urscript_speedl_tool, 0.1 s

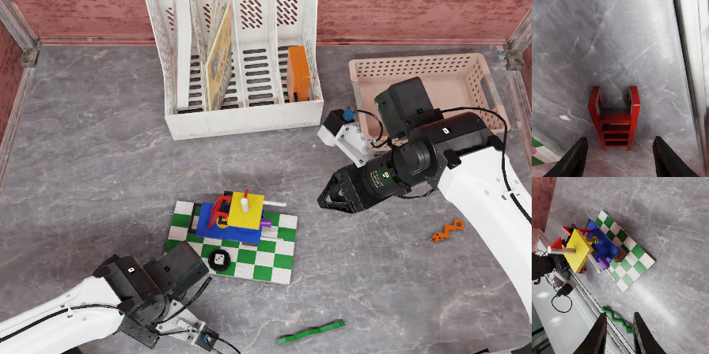R 97 654 264, -61 79 0, 69 53 50, 25. L -195 821 113, -9 100 4, -48 0 -88, 63. Camera 847, -1 91 42, 100 1 0

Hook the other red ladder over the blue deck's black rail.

speedl(in_tool([0.000, 0.000, 0.000, 0.00, 0.00, 0.00]), a=5) # right
rq_move(186) # right
speedl(in_tool([-0.002, 0.001, 0.014, 0.00, 0.00, 0.00]), a=5) # left
rq_move(79) # left
